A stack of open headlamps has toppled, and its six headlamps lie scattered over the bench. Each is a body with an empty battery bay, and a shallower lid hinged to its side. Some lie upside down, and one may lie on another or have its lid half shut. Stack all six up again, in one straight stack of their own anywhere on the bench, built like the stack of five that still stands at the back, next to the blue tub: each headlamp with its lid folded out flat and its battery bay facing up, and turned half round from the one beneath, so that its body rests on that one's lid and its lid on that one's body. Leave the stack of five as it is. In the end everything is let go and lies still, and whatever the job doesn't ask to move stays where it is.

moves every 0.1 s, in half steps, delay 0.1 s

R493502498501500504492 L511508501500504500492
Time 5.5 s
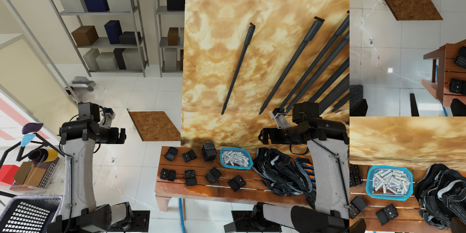C548 R606638337504588548600496499094 L431639342499587549600499502095

R484504495503498508492 L520514504500508500492
R465510489505496515500 L544530506500516500500
R446508484512494523500 L562536509503522501500
R444500485514492523500 L557530506504520501500
R437498488517492526500 L556528511506518500500
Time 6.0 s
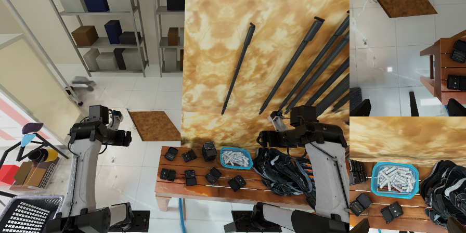C548 R603641334498588548600502500087 L438646342505589545600499492087

R434500491518492530500 L558530514509518501500
R427506489515490533500 L568538515506522500500
R441498495513492527500 L553524512506516500500
R439496495516492528500 L549522515508516499500
R435500495517492530500 L554526516508516499500
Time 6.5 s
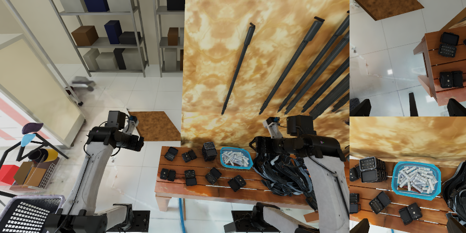C548 R593644331484583553599517504087 L451654344512589544597499476087

R426504487518490534500 L568540515506522500500
R441494493516492528500 L551526512506516498500
R439492495516492528500 L550526517508516497500
R437494496517492530500 L557532519508518497500
R427502489515490533500 L572546518504524499500
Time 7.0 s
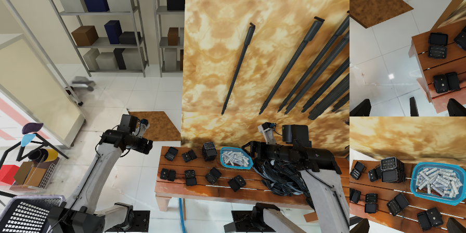C548 R583647327469576557595531510087 L462662345518588544593500463087

R442494492516494528500 L558536516502518499500
R441490495516494528500 L557534519504518499500
R439492495517494530500 L561536517506520498500
R431498490516492535500 L573546516504526499500
R446492495516494528500 L558538514502520499500
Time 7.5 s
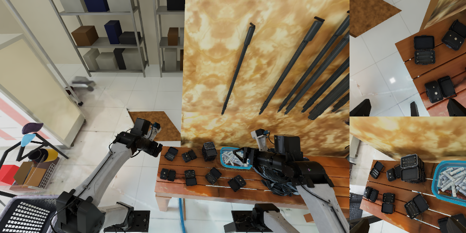C548 R572650324455567559588545516087 L474670346524588541587500450087

R446486497517494530500 L559538518504522499500
R440484497519494532500 L565538516503524497500
R432492491518492534500 L577548514503528497500
R447488495516494528500 L563538510501524497500
R452480501518498528500 L563538510501524497500
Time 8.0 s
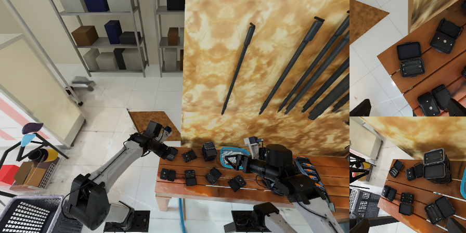C548 R561653319441555560578557524087 L486679348529588537579500438087

R450482502518500530500 L568536513503526497500
R439488493520498533500 L580546513503530497500
R456482500516500528500 L565536510503524495500
R457476504518502530500 L565534512503526495500
R453472505520504533500 L568532515503526495500
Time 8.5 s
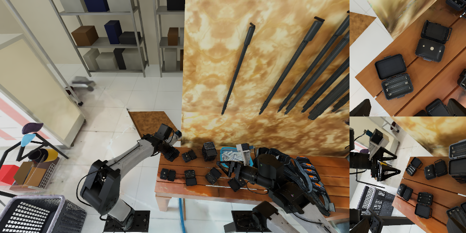C548 R551656316431543558568567531087 L498688349534588532569500428087

R443480494520500535500 L578542514503530497500
R456474500519502532500 L572528512503526495500
R467466507518506530500 L564514514506524494500
R472460510518506530500 L558506516506520492500
R472466503517504526500 L556508515506520494500
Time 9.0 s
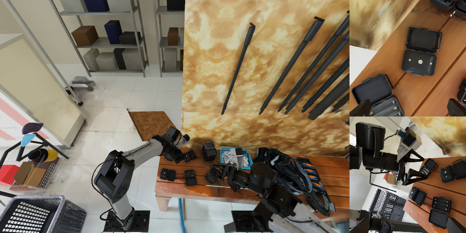C548 R542659313424530558557574536087 L508697350537589526558500419087

R475468502517504524500 L550512511503518495500
R480470503513504521500 L542508507503516495500
R485472505513504519500 L537504509503514495500
R490474508510504516500 L530498507503510495500
R489476506509502514500 L527498506501510496500
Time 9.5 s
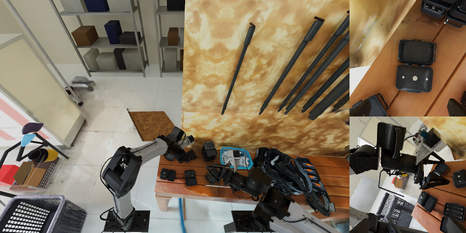C548 R538658312422521559550577540087 L514701351540588525552500414087

R488478502508502512500 L528500503501510496500
R487482498508500512500 L531504504501510496500
R486484496508500512500 L530506502501510496500
R492484501508502510500 L527502504499510496500
R494482502508502510500 L522498503501508496500
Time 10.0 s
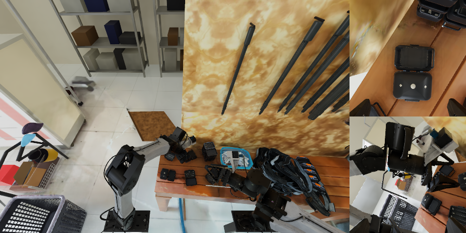C548 R536658312421517559547578541087 L516702352541588523549500413087

R497480503505502509500 L518494504501506496500
R496482501504502507500 L515494499
R498484501504502507500 L515496499
R498484501504500507500 L515496499
R498486501504500505500 L513496500
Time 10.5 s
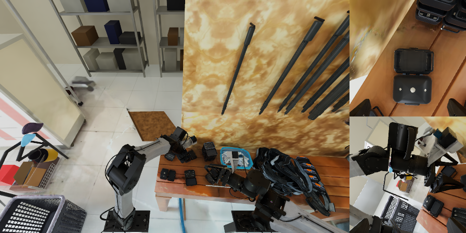C548 R535657312421514560546578542087 L518702352542588523548500412087

R500492500 L508500497
R500496500
hold
hold
hold
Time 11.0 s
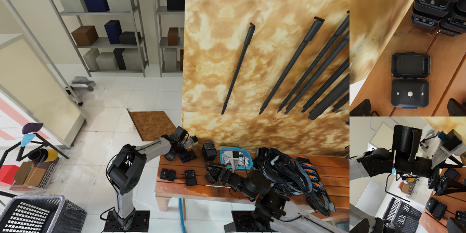C548 R535656312421512560544579543087 L519702352544587522546499411087

L499508498501502502500
L499516498
L499532498501504502500
L499540498
L498546494498504501500
L495540491
L496534493
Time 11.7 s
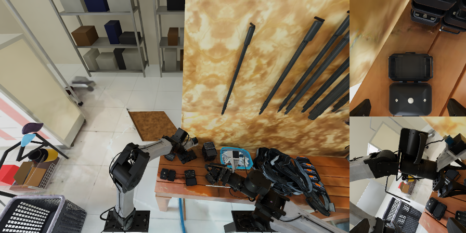C548 R535656312421512560544579543087 L520707352544587521544500410087

L494528496
L494528496
L492530494
L491530492
L491526492
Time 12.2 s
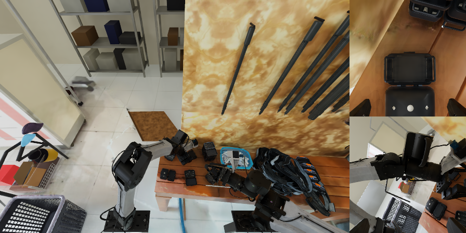C548 R535656312421512560544579543087 L520710352544587521544500410087

L492524494
L492520494
L491516492
L491514492
L491514492
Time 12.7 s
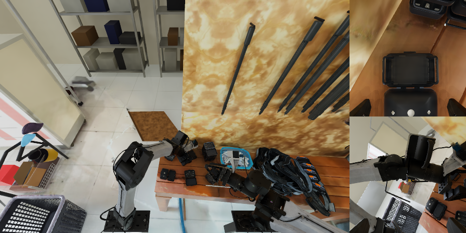C548 R535656312421512560544579543087 L520712352545587521543500410087

L490514491
L491512492
L494506496
hold
hold
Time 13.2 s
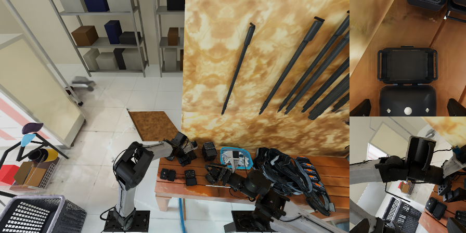C548 R535656312421512560544579543087 L519714351544587520543499410087

hold
L498500501500500500465
L498500501500500500465
L500500500500500500481
L500500500500500500491
L500500500500500500491
